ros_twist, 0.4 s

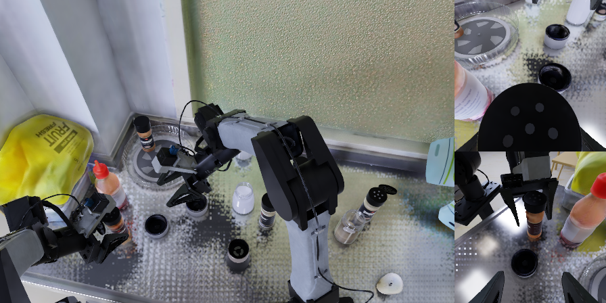R 274 52 115, -31 82 -47, 94 34 -2, 61. L 227 177 56, 47 -67 -58, -81 -59 1, 71. Camera -139 -46 805, 60 -6 -80, -10 -100 0

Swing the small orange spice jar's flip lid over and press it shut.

right_twist: {linear: {x: -0.010, y: 0.054, z: -0.033}, angular: {x: 0.17, y: 0.02, z: -0.01}}
right_gripper: {position: 0.062}
left_twist: {linear: {x: -0.032, y: 0.030, z: 0.043}, angular: {x: -0.02, y: 0.05, z: 0.01}}
left_gripper: {position: 0.071}
